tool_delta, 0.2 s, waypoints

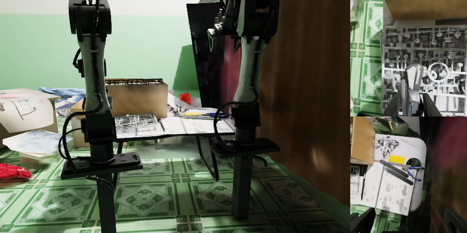R 191 13 1072, -14 87 46, 96 1 27, 94. L -290 274 968, -8 90 43, 99 2 15, 31. Camera 315, 0 26 97, 100 1 0

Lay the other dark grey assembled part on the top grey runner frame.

R500500500 L511504500495508502482
